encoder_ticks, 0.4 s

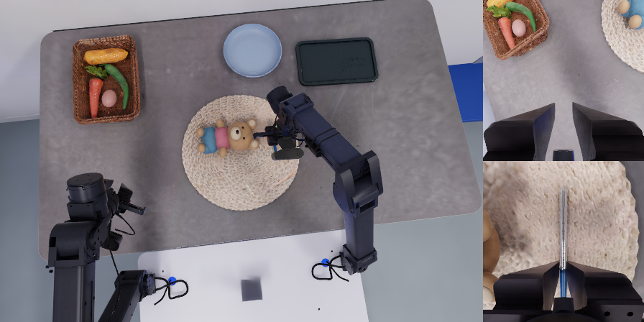R joints 20 128 99 -62 -10 -162, 382 -125 17, -11 17 -98, 4 -98 -18, 7. L joints -5 62 66 -63 -5 -151, 265 303 226, 50 5 -86, -44 -85 -30, 18. Camera 134 16 1012, 20 -3 -98, -11 -99 1
2274,3500,3170,1344,1935,203,7,1987,2748,2803,1327,1988,329,18

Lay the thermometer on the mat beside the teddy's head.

2275,3501,3169,1345,1939,204,22,1987,2748,2803,1327,1988,329,18
